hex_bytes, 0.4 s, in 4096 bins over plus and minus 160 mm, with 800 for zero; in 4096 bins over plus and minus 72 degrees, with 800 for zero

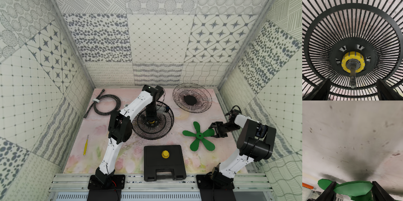R 428 847 405, -39 90 18, 12 25 -96, 55. L 5 756 476, 0 100 1, 6 1 -100, 74. Camera 875, 1 78 63, 100 -1 0

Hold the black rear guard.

7F58067F57F87FB8084517EA80D9897F77FF7F12F7
